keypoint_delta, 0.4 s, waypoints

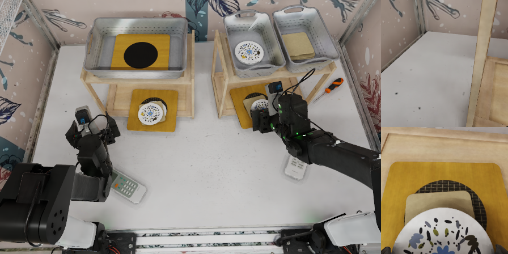R 236 737 416, -17 63 76, 98 0 22, 81. L -307 713 370, -36 21 91, 93 5 35, 93. Camera 808, 0 90 44, 100 0 0

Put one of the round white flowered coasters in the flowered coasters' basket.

R504435436506496504498496500 L500500500500500500500500500
